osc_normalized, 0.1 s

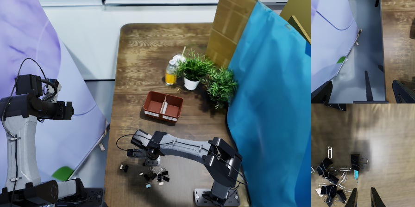R 163 -11 63, 7 9 -99, 100 -3 7, 22. L 274 352 312, 46 0 -89, 0 -100 0, 92. Camera -111 -20 965, 55 -1 -84, 0 -100 1

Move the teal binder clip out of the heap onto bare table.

[0.003, 0.001, -0.028, -0.003, -0.003, 0.000, 0.51, 0.000, 0.000, 0.000, 0.000, 0.000, 0.000, -1.00]
